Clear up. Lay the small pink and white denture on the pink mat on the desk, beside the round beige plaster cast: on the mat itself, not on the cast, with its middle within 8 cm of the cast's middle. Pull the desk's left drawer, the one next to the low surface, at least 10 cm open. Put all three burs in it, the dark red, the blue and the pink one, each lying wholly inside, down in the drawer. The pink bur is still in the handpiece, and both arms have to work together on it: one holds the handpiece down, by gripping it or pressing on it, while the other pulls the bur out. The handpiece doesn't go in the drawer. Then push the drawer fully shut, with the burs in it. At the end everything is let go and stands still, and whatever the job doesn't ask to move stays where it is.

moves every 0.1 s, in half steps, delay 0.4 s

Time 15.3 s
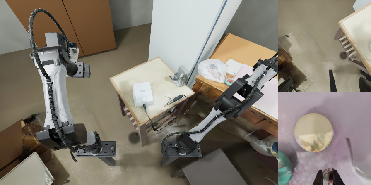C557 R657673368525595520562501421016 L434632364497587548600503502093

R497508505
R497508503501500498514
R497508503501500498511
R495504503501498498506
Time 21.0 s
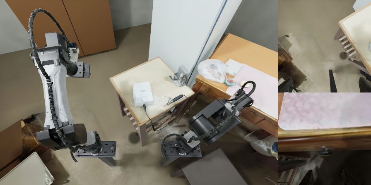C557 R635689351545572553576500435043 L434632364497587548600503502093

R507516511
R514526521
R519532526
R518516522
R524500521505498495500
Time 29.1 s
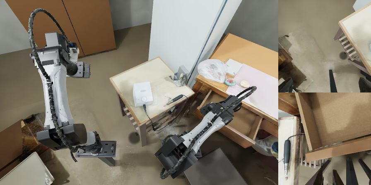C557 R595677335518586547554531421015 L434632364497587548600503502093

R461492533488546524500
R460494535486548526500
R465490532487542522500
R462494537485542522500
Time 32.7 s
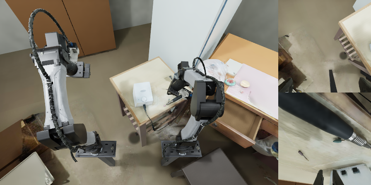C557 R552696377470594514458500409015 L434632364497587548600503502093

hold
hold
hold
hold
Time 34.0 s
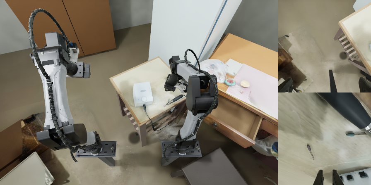C557 R550695383488599509467505406015 L434632364497587548600503502093

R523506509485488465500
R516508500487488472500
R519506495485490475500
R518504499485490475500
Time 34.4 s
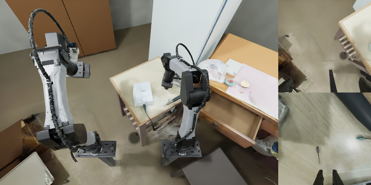C557 R551696388508600504474506404015 L434632364497587548600503502093

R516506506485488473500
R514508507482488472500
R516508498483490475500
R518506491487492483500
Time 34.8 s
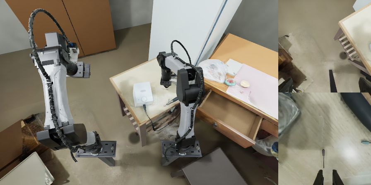C557 R552696390519598500479504402015 L434632364497587548600503502093

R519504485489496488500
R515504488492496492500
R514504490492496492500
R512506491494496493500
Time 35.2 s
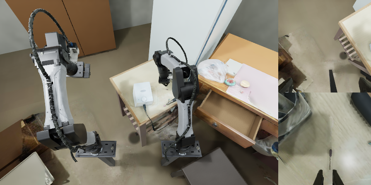C557 R551696393529596498484503401015 L434632364497587548600503502093

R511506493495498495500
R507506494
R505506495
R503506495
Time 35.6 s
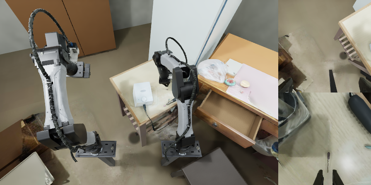C557 R553696392532595496485501401015 L434632364497587548600503502093

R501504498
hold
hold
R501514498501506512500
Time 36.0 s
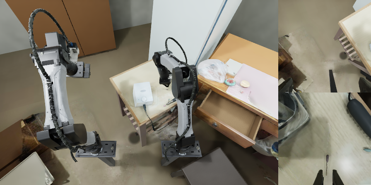C557 R553696392533594495486500401015 L434632364497587548600503502093

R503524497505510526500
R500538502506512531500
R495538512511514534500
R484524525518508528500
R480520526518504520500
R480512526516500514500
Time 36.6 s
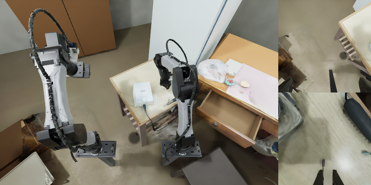C557 R555700389530595490483495402015 L434632364497587548600503502093

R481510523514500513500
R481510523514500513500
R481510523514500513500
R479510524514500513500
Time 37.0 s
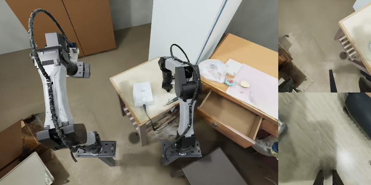C557 R556706388522597490479494402015 L434632364497587548600503502093

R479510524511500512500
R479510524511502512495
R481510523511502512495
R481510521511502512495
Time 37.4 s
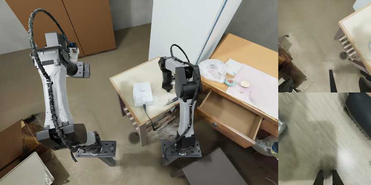C557 R556706388522597490479495402015 L434632364497587548600503502093

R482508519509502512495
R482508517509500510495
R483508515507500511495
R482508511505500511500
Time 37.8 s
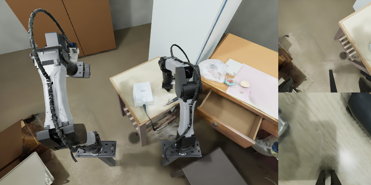C557 R556706389522597492479496402009 L434632364497587548600503502093

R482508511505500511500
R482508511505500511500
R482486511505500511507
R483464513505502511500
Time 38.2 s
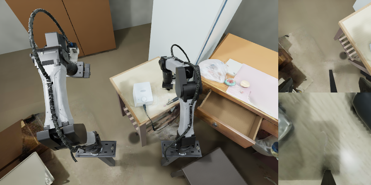C557 R557706390522597493479498402000 L434632364497587548600503502093

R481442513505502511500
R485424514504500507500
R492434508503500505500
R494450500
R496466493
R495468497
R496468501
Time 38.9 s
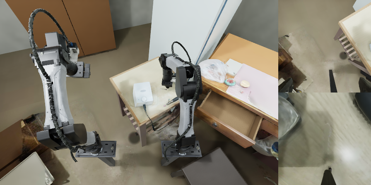C557 R555702392518598495479498402000 L434632364497587548600503502093

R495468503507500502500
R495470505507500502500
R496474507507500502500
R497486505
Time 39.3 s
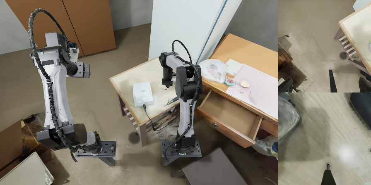C557 R555701391517598492479496402000 L434632364497587548600503502093

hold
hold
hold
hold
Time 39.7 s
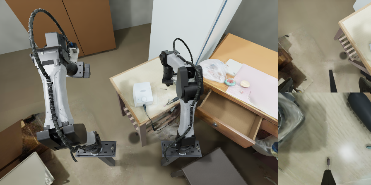C557 R554697392516599495479499402000 L434632364497587548600503502093

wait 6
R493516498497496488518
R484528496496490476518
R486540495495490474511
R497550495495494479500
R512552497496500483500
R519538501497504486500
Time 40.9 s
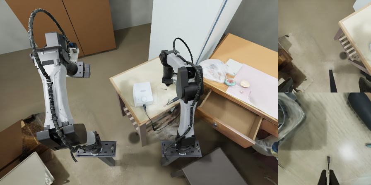C557 R553696392517598496480500402011 L434632364497587548600503502093

R516532506499504490500
R514532507500504492500
R514536505500504494500
R513536501499504494500
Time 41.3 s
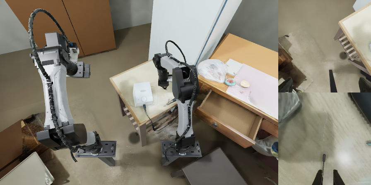C557 R550700390525597495487498401017 L434632364497587548600503502093

R513536501498504492500
R511536503499504494500
R511534503499504494500
R513530501499504494500
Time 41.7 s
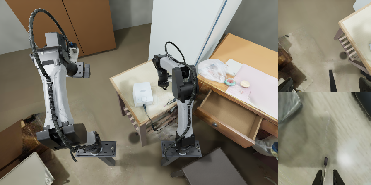C557 R550702391526597496486499401017 L434632364497587548600503502093

R513524501499504494500
R513522501499504494500
R513520501498504492500
R512520499496504493495
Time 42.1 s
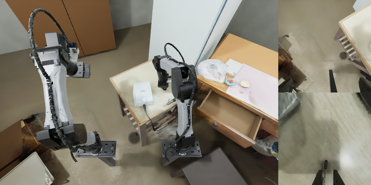C557 R550705391526597496486500401017 L434632364497587548600503502093

R510518499497504495495
R508510500499502496494
R506508500500502498495
R504508499498500499495
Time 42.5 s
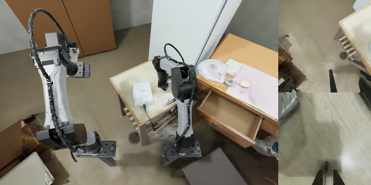C557 R550706391526596496486499401016 L434632364497587548600503502093

R503508497498500499495
R502508493496500499495
R502508493
R502508493
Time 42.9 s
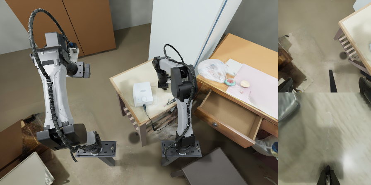C557 R551706392528596496485501401005 L434632364497587548600503502093

R502506493
R502506493496500501507
R502506493
R502506493
R502506493
R502506493
R500506494
R500506494
R500506494
R500506494
R500506494
R500506494
R500506494
R500506494
R501484496
R501462496
R501440498
R496420501
R491426506
R488442503
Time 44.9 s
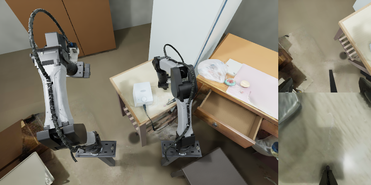C557 R552706392529596495485500401003 L434632364497587548600503502093

R491456498
R490460502507498502500
R487460507509498504500
R488460509509498504500
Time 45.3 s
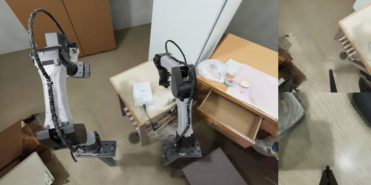C557 R553702392529595492484497401003 L434632364497587548600503502093

R488462511509498504500
R490466511509498504500
R493474506507498504500
R494486501
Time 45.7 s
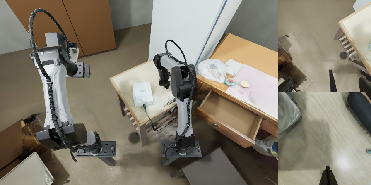C557 R553701391530595490484495401003 L434632364497587548600503502093

R494498500
R496506499
R498506499
R498506499
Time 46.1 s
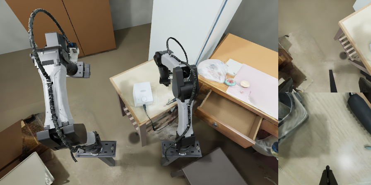C557 R553696392528596495484499401003 L434632364497587548600503502093

R500506500
R500506500
R500506500
R500506500
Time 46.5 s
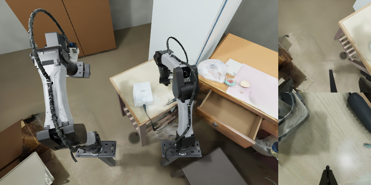C557 R552696392528596495484499401003 L434632364497587548600503502093

R500506500
R500506500
R528474480500506500500
R554442461502512500500
R576412443504516501500
R593390437506520500500
R596390432506518500500
R593404427502516500500
R595418420496516499500
R597422419495516497500
R592440425495514497500
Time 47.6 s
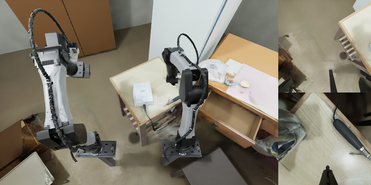C557 R564681385526596497475504403003 L434632364497587548600503502093

R583454431495510497500
R579466436495508497500
R579484438495508497500
R582494440495508497500
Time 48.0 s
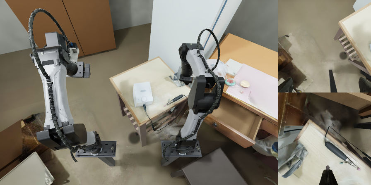C557 R578670376526597496466505406003 L434632364497587548600503502093

R582500442497508497500
R557498465501504496500
R557504473502504493500
R563512473502504493500
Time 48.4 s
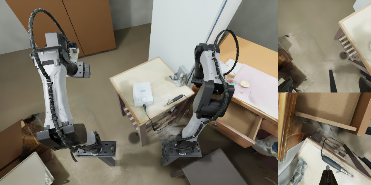C557 R592666365524597491459502409003 L434632364497587548600503502093

R580520465502508493500
R566514475504508493500
R563516480504506491500
R565522479504504491500
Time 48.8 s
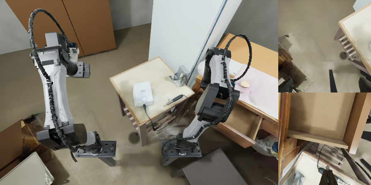C557 R599667359523597489456500410003 L434632364497587548600503502093

R577532470504508491500
R564522477504508491500
R560528483504506491500
R560538485504506491500
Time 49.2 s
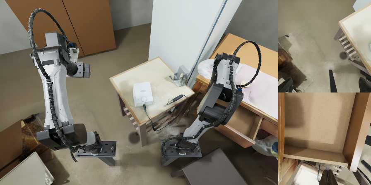C557 R608671354522597486451499413003 L434632364497587548600503502093

R568556476500508494500
R557542481500508494500
R553552490500506494500
R547560492500506494500
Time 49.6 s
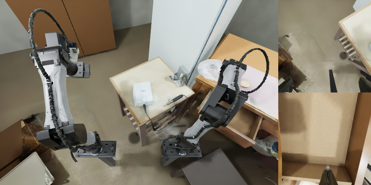C557 R616676349522596486447499415003 L434632364497587548600503502093

R548568488499508494500
R545566489499510494500
R536556495500508494500
R531546498502508491500
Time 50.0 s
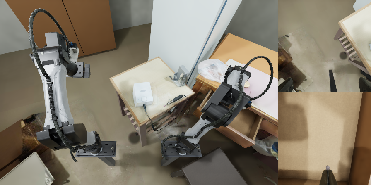C557 R623683346521596484443499418003 L434632364497587548600503502093

R526534497502506493500
R522528498500506494500
R520526497500506494500
R515528496499506494500
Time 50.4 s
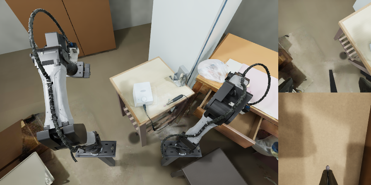C557 R627693344520596483440498420003 L434632364497587548600503502093

R515530494499506496500
R515528494499508496500
R515528494499508494500
R513524495499508494500
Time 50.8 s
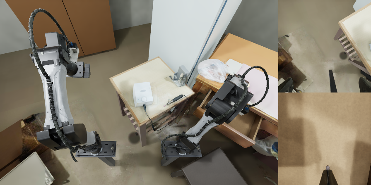C557 R628695344520596483439499420003 L434632364497587548600503502093

R513520495499508494500
R513514495499506494500
R513510493499506494500
R513510493497506497500
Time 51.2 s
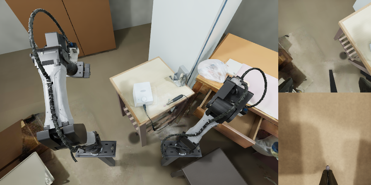C557 R628699344520596483439498421003 L434632364497587548600503502093

R510510491497506497514
R511508493497506497513
R507504496499504496508
R505500497
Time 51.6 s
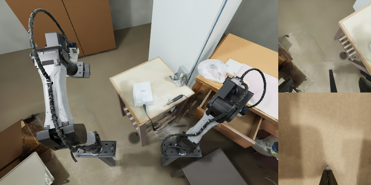C557 R629700344520596483439499421003 L434632364497587548600503502093

hold
hold
hold
hold
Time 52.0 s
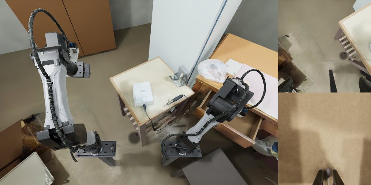C557 R630700344521596481437499422016 L434632364497587548600503502093

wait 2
R492472502499484502500
R484442502497466505500
R466420505496452507500
R455402510498444507500
R439404518500438506500
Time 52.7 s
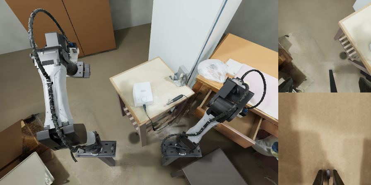C557 R630701343522596481437499423016 L434632364497587548600503502093

R426418519498436507500
R415432516496436509500
R409444515494438510500
R404456512492440510500
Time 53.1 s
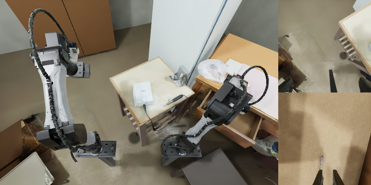C557 R626692343523596483452496412016 L434632364497587548600503502093

R399464509490440511500
R400472511492440510500
R400476513492442508500
R404484519494442508500
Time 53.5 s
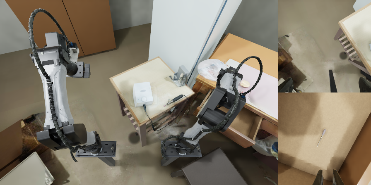C557 R615682347527596489481494402016 L434632364497587548600503502093

R405492524493442506500
R410504527493444506500
R411510533493444504500
R418518536493444504500
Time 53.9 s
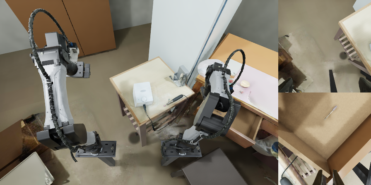C557 R601678350528596492511489401016 L434632364497587548600503502093

R424528542492444502500
R427538546492444502500
R428540550494444500500
R427536552496444499500
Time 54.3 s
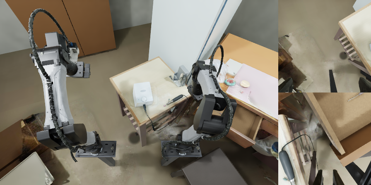C557 R586679355528596496539485409016 L434632364497587548600503502093

R427536552498444499500
R432532549498446499500
R439528545498452499500
R450522538500458498500
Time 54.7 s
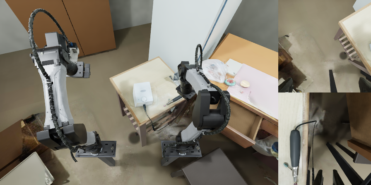C557 R575685361528596498563480425016 L434632364497587548600503502093

R466510529501470498500
R470504528502476500500
R472504526502478500500
R470504526502478500500
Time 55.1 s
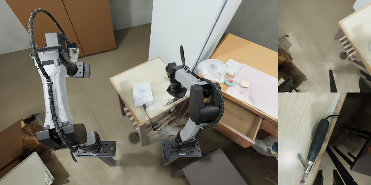C557 R564692366529596502579477444016 L434632364497587548600503502093

R470500528502480500500
R472498528504482501500
R474498527504482501500
R474498525504482501500
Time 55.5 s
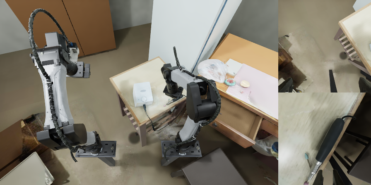C557 R560695368530595503585474454016 L434632364497587548600503502093

R474498525502482501500
R477496522502486501500
R483492521504490501500
R487490520505492503500
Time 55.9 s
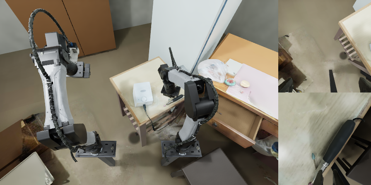C557 R558696369531595505587474459016 L434632364497587548600503502093

R488490518505494503500
R488490518505494503500
R488490518505494503500
R488492516504496501500
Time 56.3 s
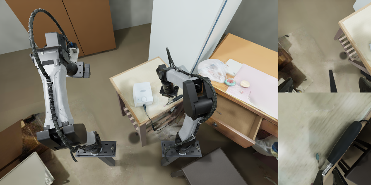C557 R557697370531595505589473463016 L434632364497587548600503502093

R490494509
R495498503
hold
hold
